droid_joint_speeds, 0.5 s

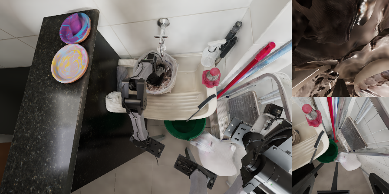R joints -13 76 99 -85 -4 -12, 269 -192 511, 47 -1 -88, 1 -100 1, 92. L joints 21 129 88 -56 10 19, 361 259 164, -7 -20 -98, 4 -98 20, 0. Camera 156 3 1080, 10 31 -95, 46 -86 -23

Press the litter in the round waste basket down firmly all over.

[0.00, 0.00, 0.00, 0.00, 0.00, 0.00, 0.00, -0.02, -0.10, 0.12, -0.04, 0.06, 0.03, 1.00]
